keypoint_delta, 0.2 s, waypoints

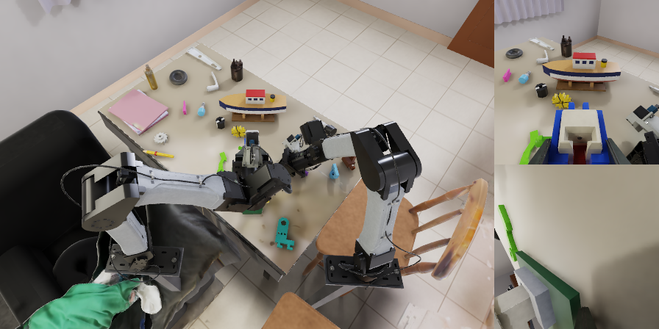R 89 846 498, -75 67 4, 66 75 -7, 0. L 9 666 461, -1 25 97, 100 -1 1, 40. Camera 857, 0 85 53, 100 1 0

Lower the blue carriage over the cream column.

L500533500497504498506501499
